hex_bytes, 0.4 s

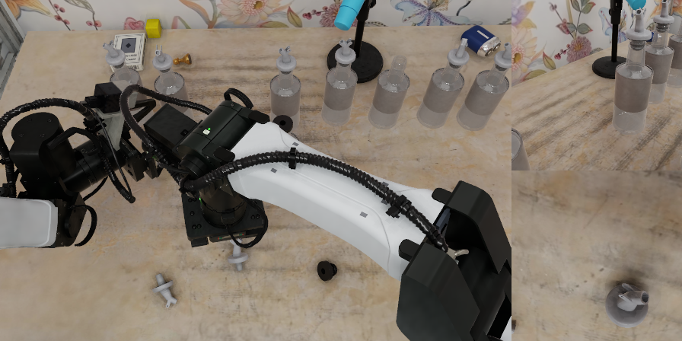R -73 619 275, -10 99 3, 97 9 21, 48. L -165 561 441, 74 11 67, 67 0 -74, 74. Camera 705, -4 85 52, 100 4 0

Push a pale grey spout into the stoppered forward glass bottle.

8317DC7FC82681C80778F7C37D57E98277CE7D32F1
